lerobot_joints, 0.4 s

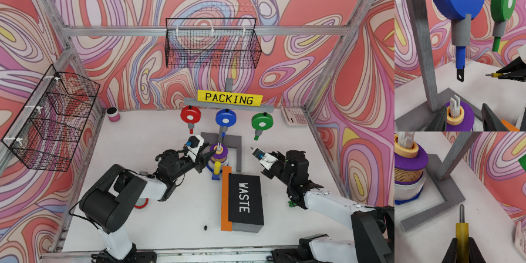R joints 11 73 23 26 -11 -44, 353 -200 135, 84 36 -40, 54 -61 58, 13. L joints -32 101 35 65 23 -2, 352 8 188, 58 -81 -1, -81 -58 5, 39. Camera -114 67 872, 63 -1 -78, -2 -100 0
{"right_j1.pos": 11.5, "right_j2.pos": 73.4, "right_j3.pos": 23.4, "right_j4.pos": 26.0, "right_j5.pos": -10.8, "right_j6.pos": -44.2, "right_grip.pos": 14, "left_j1.pos": -32.4, "left_j2.pos": 100.9, "left_j3.pos": 35.4, "left_j4.pos": 64.9, "left_j5.pos": 22.6, "left_j6.pos": -2.4, "left_grip.pos": 41}

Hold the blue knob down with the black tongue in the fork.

{"right_j1.pos": 12.1, "right_j2.pos": 82.6, "right_j3.pos": 30.7, "right_j4.pos": 29.3, "right_j5.pos": -24.5, "right_j6.pos": -70.9, "right_grip.pos": 0, "left_j1.pos": -34.4, "left_j2.pos": 104.2, "left_j3.pos": 39.6, "left_j4.pos": 71.2, "left_j5.pos": 19.0, "left_j6.pos": -2.6, "left_grip.pos": 42}
